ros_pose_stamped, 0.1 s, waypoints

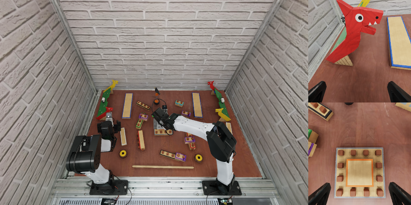R 364 -2 90, 55 2 -84, 3 -100 -1, 93. L 377 367 76, 86 28 -43, 21 -96 -20, 93. Camera -118 65 903, 63 0 -78, 0 -100 0
right_pose: {position: {x: 0.3640, y: -0.0022, z: 0.0903}, orientation: {x: -0.958, y: -0.014, z: -0.285, w: 0.008}}
right_gripper: {position: 0.0932}
left_pose: {position: {x: 0.3765, y: 0.3669, z: 0.0762}, orientation: {x: -0.845, y: -0.039, z: -0.515, w: 0.142}}
left_gripper: {position: 0.0927}

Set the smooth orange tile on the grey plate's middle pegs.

right_pose: {position: {x: 0.3740, y: -0.0002, z: 0.0603}, orientation: {x: -0.957, y: -0.014, z: -0.290, w: 0.009}}
